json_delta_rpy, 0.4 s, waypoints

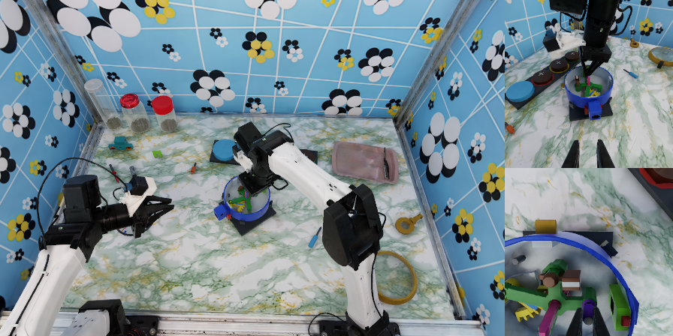R 367 -37 107, 15 11 -98, 60 -80 0, 9. L 250 177 215, 44 -83 -33, -88 -47 1, 15. Camera -93 -31 884, 56 1 -83, 2 -100 1

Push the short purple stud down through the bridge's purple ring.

{"right": {"position": {"x": 0.0, "y": -0.1, "z": -8.3}, "rotation": {"roll": -0.2, "pitch": 0.7, "yaw": 0.3}, "grip": 0.00}, "left": {"position": {"x": 0.0, "y": 0.1, "z": -0.3}, "rotation": {"roll": 0.2, "pitch": 0.3, "yaw": -0.1}, "grip": 0.15}}
